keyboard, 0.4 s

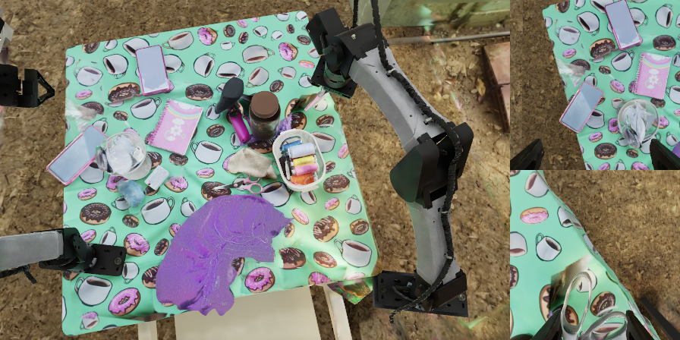R 191 702 467, 16 93 33, 91 0 -42, 55. L -434 521 340, 6 90 44, 100 -2 -10, 93. Camera 810, -1 94 33, 100 1 0

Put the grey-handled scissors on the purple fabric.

R> a22 r13 s51 i1 j1 x7
